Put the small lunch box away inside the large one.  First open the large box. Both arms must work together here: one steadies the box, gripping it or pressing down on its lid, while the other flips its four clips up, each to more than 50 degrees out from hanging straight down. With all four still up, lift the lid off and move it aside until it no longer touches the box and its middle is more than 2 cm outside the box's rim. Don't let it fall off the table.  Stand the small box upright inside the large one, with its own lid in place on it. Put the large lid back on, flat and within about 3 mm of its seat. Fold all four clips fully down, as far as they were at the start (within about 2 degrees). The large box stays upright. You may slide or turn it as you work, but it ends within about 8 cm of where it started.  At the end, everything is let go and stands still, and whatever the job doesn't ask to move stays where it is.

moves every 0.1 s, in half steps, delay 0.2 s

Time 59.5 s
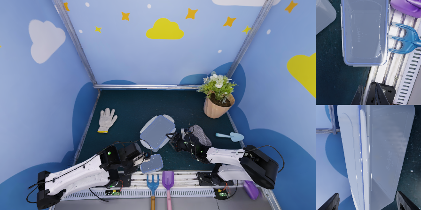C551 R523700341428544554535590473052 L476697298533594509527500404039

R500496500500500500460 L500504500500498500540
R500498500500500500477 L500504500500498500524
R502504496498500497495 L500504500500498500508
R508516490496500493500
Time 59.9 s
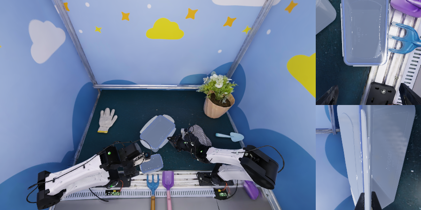C551 R523699342428543554534590474002 L476697298532594509527500404088

R512516489489500488500
R514518486485500481500
R518508483480500473499
R519500482475502466499
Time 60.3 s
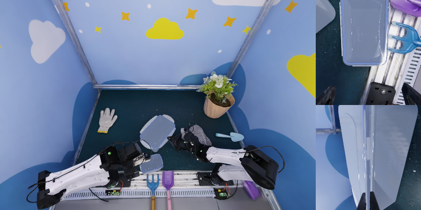C551 R523699341429546553536589471002 L476698298532594509527500404090

R512474489470502458499
R507458496465502451499
R489432509464502449499
R478426517463502448499
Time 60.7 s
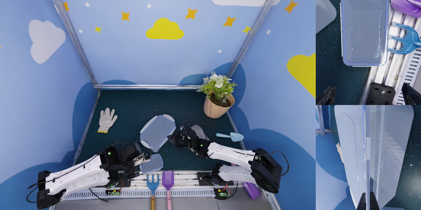C551 R521691343437561548548579462002 L476698298533594509528500404090

R472424519464502449499
R471420517467500454499
R491410501474500464499
R507402488481500474499
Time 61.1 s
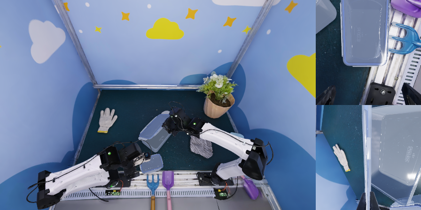C551 R510671352448576539560565453002 L476698298533594509528500404090

R534394461489498488499 L502500499499502498500
R547388447496496498499 L506500498498504497500
R573436444496494501499 L510504508
R593470448496494501499 L511506517499504496500
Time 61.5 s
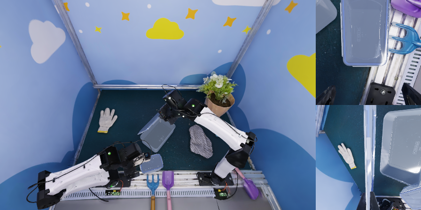C551 R509653353451579537562561451002 L476698298533594509528500404090

R614490451496494501499 L509522518503502493500
R620498461 L508534512504504492500
R614502462498492501499 L508546504503506493500
R609504461497490502499 L511548505503504493500
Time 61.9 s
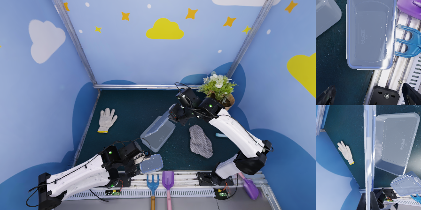C551 R525646347450579535562561451002 L477701300533594511529501404090

R602506466497490502499 L512548504501504494500
R594508469498488501499 L511548502501504497500
R584512475497488499499 L508538502
R575514479497486499499 L504530499499504498500
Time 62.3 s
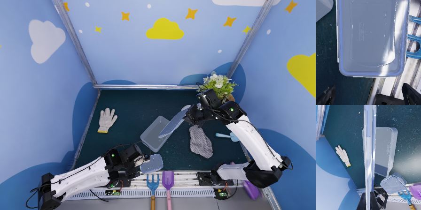C551 R544646345450579536561562450002 L476711300533594511529501404090

R570514487498486501499 L504518499
R568514491499488503499 L503510498
R560514493501490504499 L502504496497504499500
R549512494502490506499 L499500496
